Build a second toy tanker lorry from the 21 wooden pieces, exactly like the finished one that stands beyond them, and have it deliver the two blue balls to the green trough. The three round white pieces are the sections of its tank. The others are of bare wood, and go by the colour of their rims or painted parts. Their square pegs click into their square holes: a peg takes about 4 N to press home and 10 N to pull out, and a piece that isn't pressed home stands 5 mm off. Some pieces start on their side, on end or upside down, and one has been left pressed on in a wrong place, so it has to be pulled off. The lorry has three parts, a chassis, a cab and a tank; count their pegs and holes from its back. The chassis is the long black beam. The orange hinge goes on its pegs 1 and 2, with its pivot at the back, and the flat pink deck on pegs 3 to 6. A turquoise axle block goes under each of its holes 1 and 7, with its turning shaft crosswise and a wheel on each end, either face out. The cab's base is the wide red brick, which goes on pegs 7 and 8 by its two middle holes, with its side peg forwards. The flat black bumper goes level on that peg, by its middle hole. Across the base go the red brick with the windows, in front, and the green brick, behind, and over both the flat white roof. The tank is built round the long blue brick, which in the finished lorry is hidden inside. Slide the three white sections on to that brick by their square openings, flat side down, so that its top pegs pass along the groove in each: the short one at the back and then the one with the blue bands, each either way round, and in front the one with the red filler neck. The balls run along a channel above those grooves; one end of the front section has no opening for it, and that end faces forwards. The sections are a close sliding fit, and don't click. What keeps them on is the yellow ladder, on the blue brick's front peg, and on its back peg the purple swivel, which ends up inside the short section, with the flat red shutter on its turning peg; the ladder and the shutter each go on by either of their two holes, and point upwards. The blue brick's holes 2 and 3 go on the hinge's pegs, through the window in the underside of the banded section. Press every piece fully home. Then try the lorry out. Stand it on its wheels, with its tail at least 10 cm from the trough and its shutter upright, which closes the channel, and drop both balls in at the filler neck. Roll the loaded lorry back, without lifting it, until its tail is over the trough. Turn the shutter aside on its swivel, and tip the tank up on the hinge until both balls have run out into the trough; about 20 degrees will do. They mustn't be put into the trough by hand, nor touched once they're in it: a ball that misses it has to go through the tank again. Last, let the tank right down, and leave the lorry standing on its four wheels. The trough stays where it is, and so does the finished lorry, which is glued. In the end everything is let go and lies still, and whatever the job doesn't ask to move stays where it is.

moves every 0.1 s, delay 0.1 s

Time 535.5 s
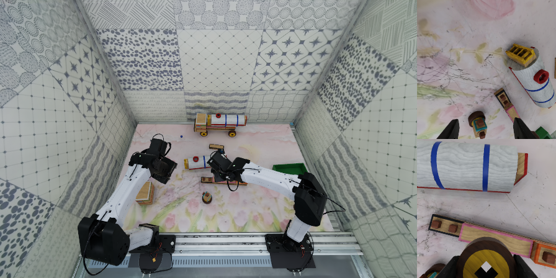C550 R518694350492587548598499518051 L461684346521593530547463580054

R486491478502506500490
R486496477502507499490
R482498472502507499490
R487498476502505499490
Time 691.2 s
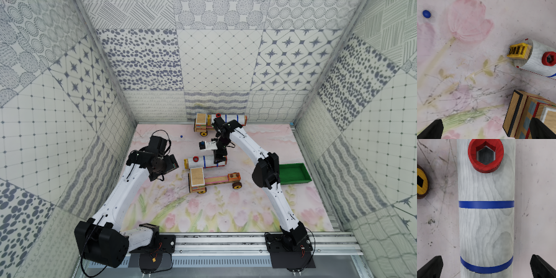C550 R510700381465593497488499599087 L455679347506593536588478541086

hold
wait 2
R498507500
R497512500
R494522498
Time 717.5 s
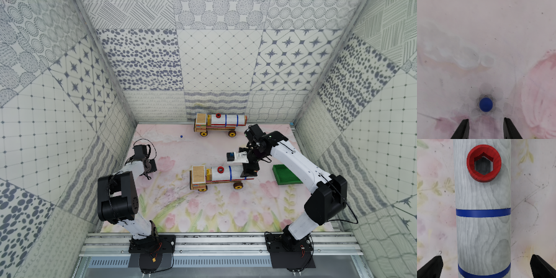C550 R541679351462592505495493600087 L418718369482590541594503534034

L498496510506499499500
L498494510506499499500
L498493510506499499500
L498493510506499499500
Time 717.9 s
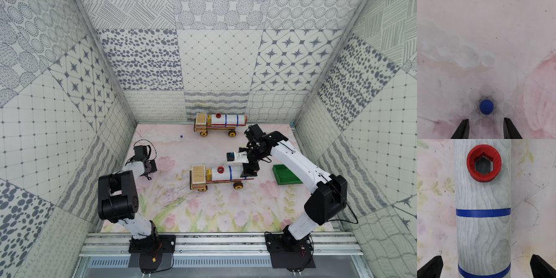C550 R541679351462592505495493600087 L418718370482589541594503535034

L499493509505499499500
L499494508504500499500
L500496506503500499500
L500496504
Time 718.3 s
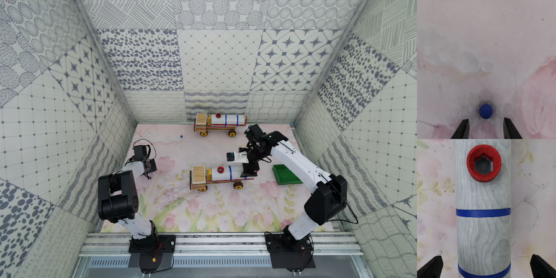C550 R541679351462592505495493600087 L417717371483588544594501535034

L500497503
L500498502
L500498501
L499498501
L499498501
L499498501
L500498501
L500498501
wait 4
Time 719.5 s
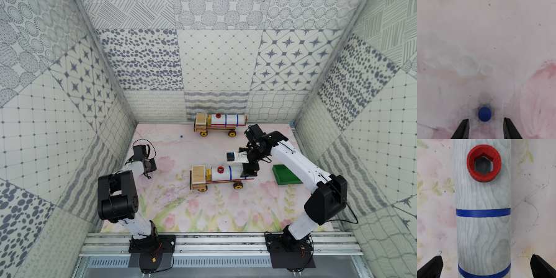C550 R541679351462592505495493600087 L417717372483588545594500535034

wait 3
L499504500
L499508500
L498511501
L498512501
L498515500
L499516500
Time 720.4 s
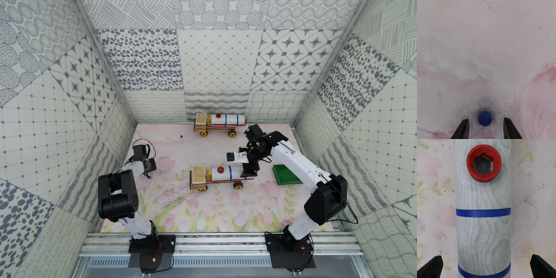C550 R541679351462592505495493600087 L417718373483587546593500536034

L499517500
L500516498
L500513497
L501511496
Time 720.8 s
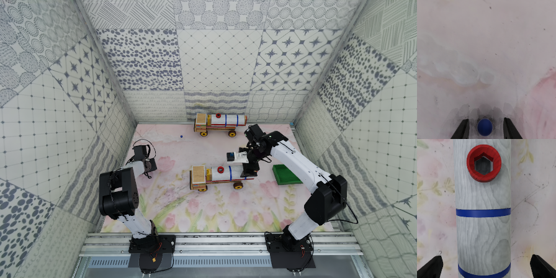C550 R541679351462592505495493600087 L416719374482587546593500536034

L501511495
L501511494
L501511494
L501510495
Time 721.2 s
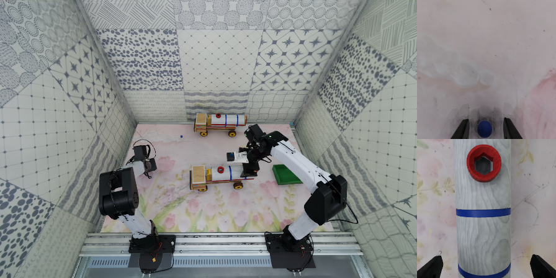C550 R541679351462592505495493600087 L416720374483587547593500536034

L501507497
L500503499
hold
hold
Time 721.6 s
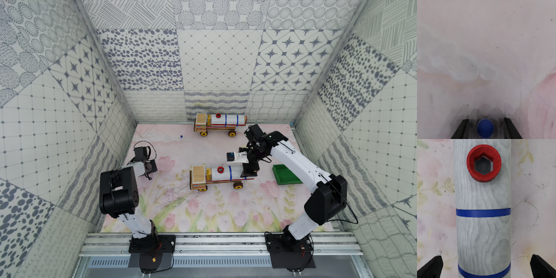C550 R541679351462592505495493600087 L417722373483588545593500536034

hold
L500500499500500501465
L500500499500500501465
L500500500500500500486
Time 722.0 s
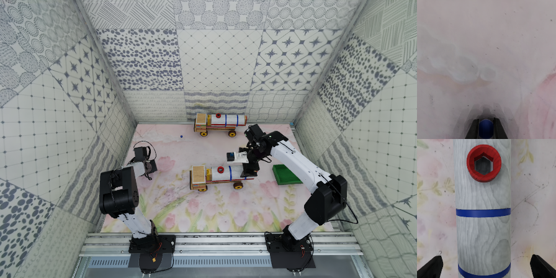C550 R541679351462592505495493600087 L417722373483587546594500535014

L501500499499500500486
L501500499499500500486
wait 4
R507493500501502500500 L501490500502500501490
R515486499502504500500 L501481500505500501490
R528475499504511499500 L509464498505505501490
R538463497506516498500 L518448497505510501490
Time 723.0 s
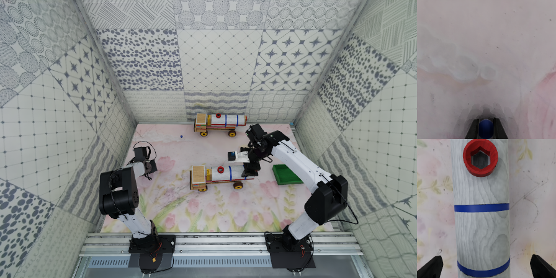C550 R543678352462592506498493600087 L417721373483587546594500535014

R538465496507518497500 L528446496504513501490
R534473496506519497500 L534452496502514501490
R530481498505518497500 L535460494501513500490
R521489499503514497500 L525473494500509500490
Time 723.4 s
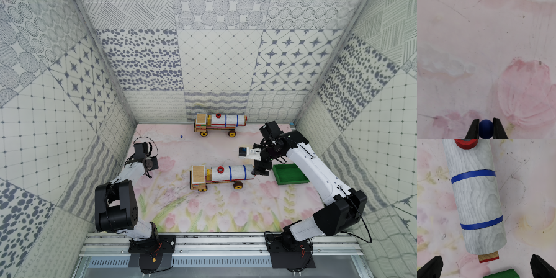C550 R555668351466592519516486598087 L426706371488585551597500523014

R522496499503514497500 L525473494500508500490
R524500498504515497500 L528470494501508500490
R529500499505518497500 L535464494502510500490
R521496503506514498500 L525468497503507500490
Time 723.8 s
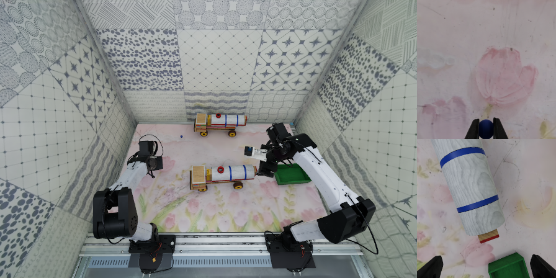C550 R562669349471593522527485595087 L434701368493587549599500514014

R521499506507514498500 L525470496503506500490
R523506506507514498500 L528472495502506500490
R529511505508516498500 L535469493502508500490
R522505507508513498500 L525471496503505500490
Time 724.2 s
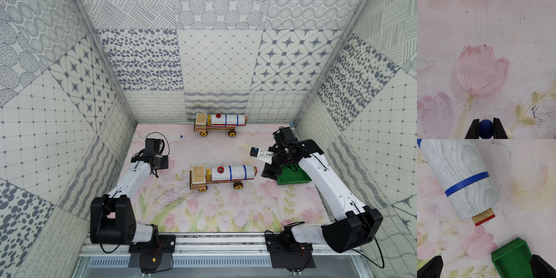C550 R570673348478593528541482590087 L446694366499587548600500501014

R517501509508509499500 L524471496504504500490
R514501510508507499500 L526472494503504500490
R516504508507507499500 L534469493503506500490
R512501507506505499500 L525472496504504499490
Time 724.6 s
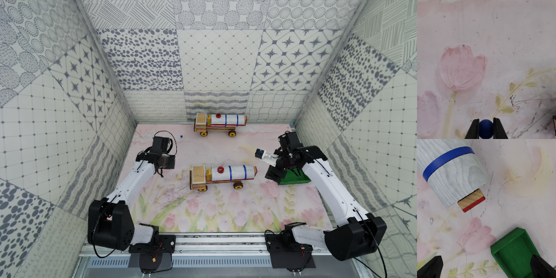C550 R575675349482593532547479586087 L454690364502588548600501494014

R506496508506503500500 L524473495504504499490
R502494508506502500500 L527474493503504500490
R501494507505501500500 L535470493503506500490
R501494506505501500500 L527474496504504499490
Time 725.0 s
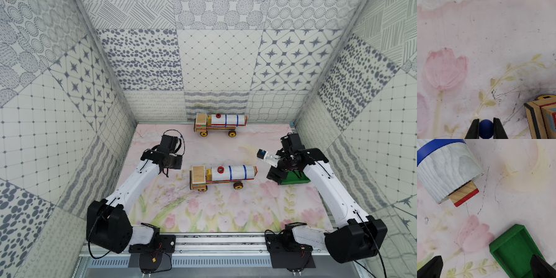C550 R577677349483592534549478584087 L464684362507588548599501485014

R501494506505501500500 L524478496502503499490
R501495505504501500500 L527482494501504500490
R501497503 L535478493501506500490
L528482496502505500490
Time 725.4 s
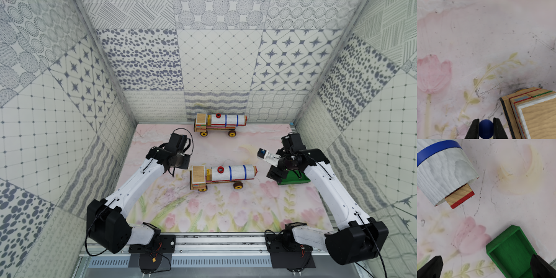C550 R577675350483591538549475583087 L477678359512587548597500474014

L526484496501504500490
L528485495501504500490
L537481494502506500490
L528484496502505499490
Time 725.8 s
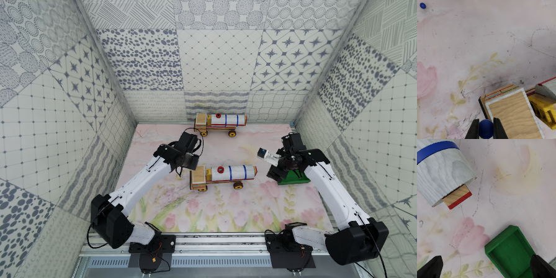C550 R577675351483591538550474583087 L485675357515588546594501467014

L527485496502504499490
L530487495501505500490
L539485494501508499490
L531487495501506499490
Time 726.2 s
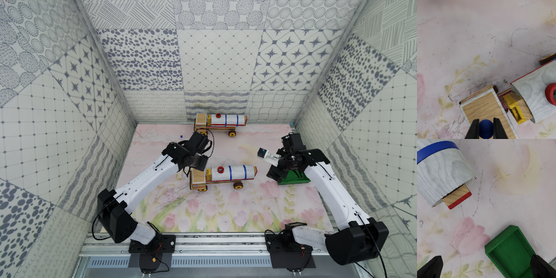C550 R577675351483591538550474583087 L496672354519588544591501459014

L529490495501506499490
L532492494501507499490
L539492493501510499490
L532493495501508498490
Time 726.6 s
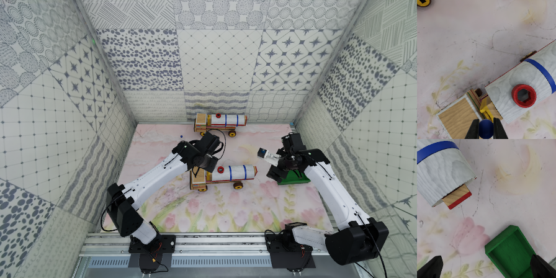C550 R577675351483591538550474583087 L508670352524588541586501449014

L525499497501507498490
L520504499501507498490
L521506500502508498490
L521506501502508498490
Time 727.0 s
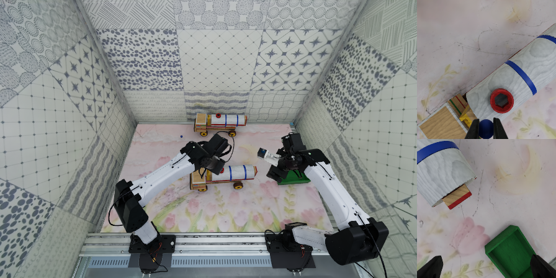C550 R577675351483591538550474583087 L513672350526589539583501444014

L517505501502507498490
L513506501502505498490
L510507500502504498490
L509508500501503498490
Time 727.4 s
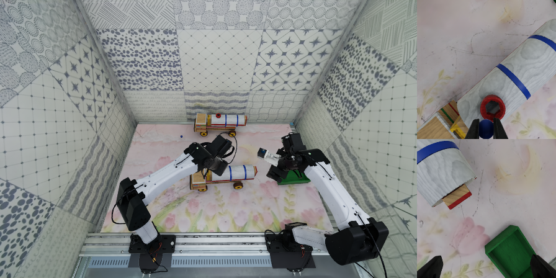C550 R577675351483591538550474583087 L516674350528589537579501439014

L509507500502502497490
L509506501502502497490
L508505500502502497490
L508500501502502497490
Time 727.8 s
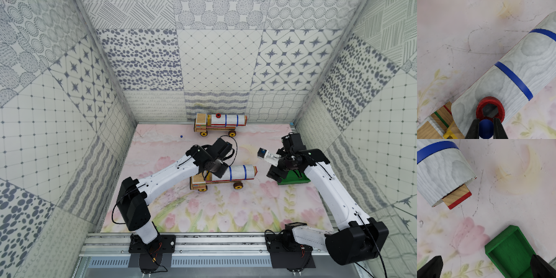C550 R577675351483591538550474583087 L517678350528589536579501438014

L507498502502501497490
L507496502502501497490
L506497501502501497490
L506497501502501497490
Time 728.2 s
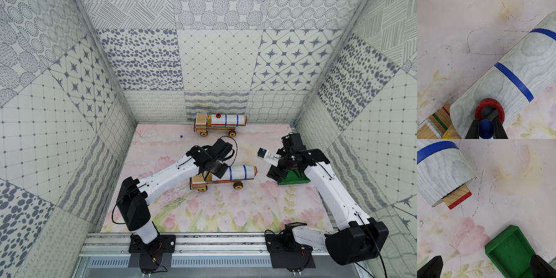C550 R577675351483591538550474583087 L517678350528589537578501438014

L506497501502501498490
L504497501
L503497501
L501498501
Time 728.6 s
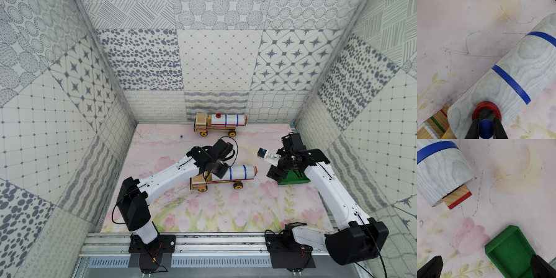C550 R577675351483591538550474583087 L518678350529588537578501437014

L501498500
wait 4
L499502501
L499505501
L498507501
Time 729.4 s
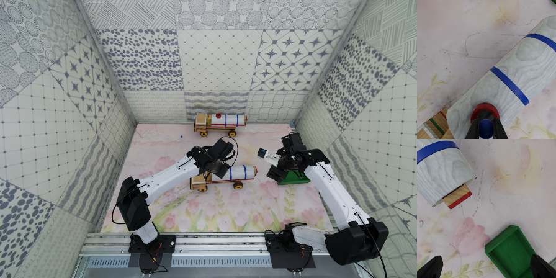C550 R577675350483591538550474583087 L519678350530588538578500437014

L498507501
L498503502
L499500502
L499499502
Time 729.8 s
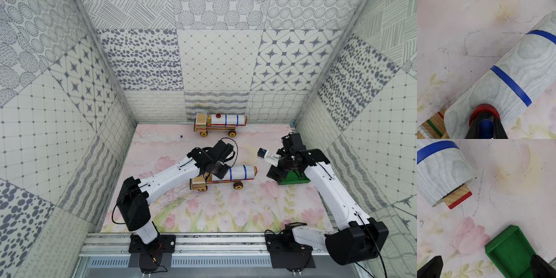C550 R577675350483591538550474583087 L519680350530588538577501437014

L498500501
L498500502
L498500501
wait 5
L499499501500500500520
L499499500500500500520
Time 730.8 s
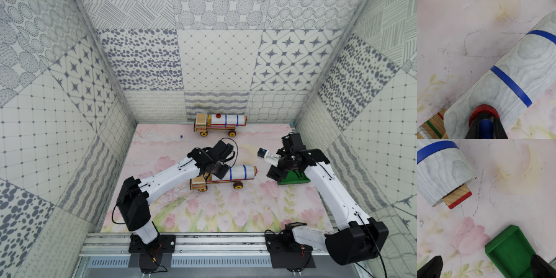C550 R577675350483591538550474583087 L519680350530588538577501437015

L499499500500500500517
hold
hold
hold
